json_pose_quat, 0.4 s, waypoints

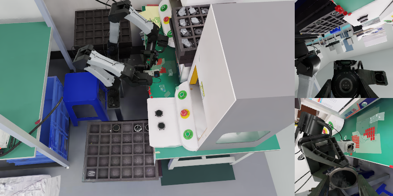R 215 -75 147, 45 77 -45, 11 -55 -83, 46. L 223 -55 140, -24 -93 -27, 88 -33 33, 45. Camera 152 -873 1353, 4 44 -90, 100 -8 0
{"right": {"position": [0.215, -0.075, 0.147], "rotation": [0.471, -0.849, 0.065, -0.231], "gripper": 0.046}, "left": {"position": [0.223, -0.055, 0.140], "rotation": [0.447, 0.708, 0.368, -0.405], "gripper": 0.045}}

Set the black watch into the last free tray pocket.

{"right": {"position": [0.215, -0.075, 0.146], "rotation": [0.472, -0.849, 0.066, -0.229], "gripper": 0.039}, "left": {"position": [0.223, -0.054, 0.139], "rotation": [0.445, 0.709, 0.370, -0.404], "gripper": 0.042}}
